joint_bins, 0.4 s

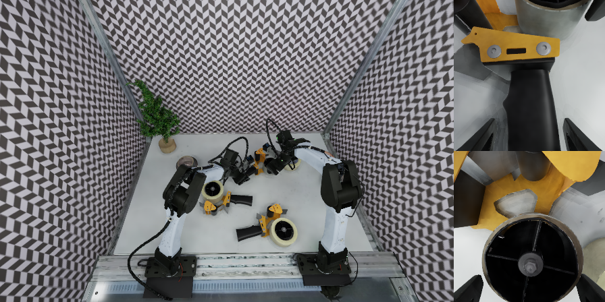R joints 14 117 92 -48 -7 -29, 438 -176 67, 23 18 -96, 69 -72 4, 92. L joints -31 123 78 -7 21 25, 416 -18 31, 30 -62 -73, -90 -44 0, 67. Camera -115 77 881, 63 0 -78, -1 -100 -1

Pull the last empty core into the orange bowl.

130 139 139 128 129 131 247 129 128 127 129 130 129 157
